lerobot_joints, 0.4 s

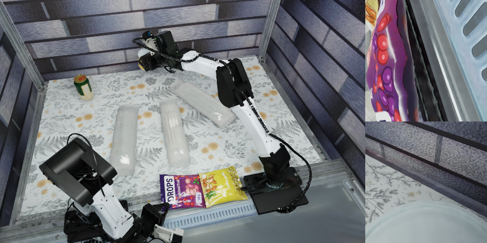R joints 31 141 127 -14 0 0, 592 52 176, 75 46 -47, 52 -85 0, 74. L joints -139 95 18 -11 -68 2, -19 82 26, 60 -70 -38, -25 29 -92, 9. Camera -355 103 851, 63 -14 -76, -21 -98 0
{"right_j1.pos": 31.1, "right_j2.pos": 140.6, "right_j3.pos": 126.6, "right_j4.pos": -13.8, "right_j5.pos": -0.3, "right_j6.pos": -0.3, "right_grip.pos": 78, "left_j1.pos": -138.8, "left_j2.pos": 95.4, "left_j3.pos": 18.1, "left_j4.pos": -11.0, "left_j5.pos": -68.1, "left_j6.pos": 1.7, "left_grip.pos": 9}

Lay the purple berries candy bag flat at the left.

{"right_j1.pos": 33.4, "right_j2.pos": 149.0, "right_j3.pos": 132.0, "right_j4.pos": -16.1, "right_j5.pos": 0.2, "right_j6.pos": -0.4, "right_grip.pos": 64, "left_j1.pos": -139.8, "left_j2.pos": 94.5, "left_j3.pos": 19.6, "left_j4.pos": -16.6, "left_j5.pos": -70.6, "left_j6.pos": -1.2, "left_grip.pos": 0}
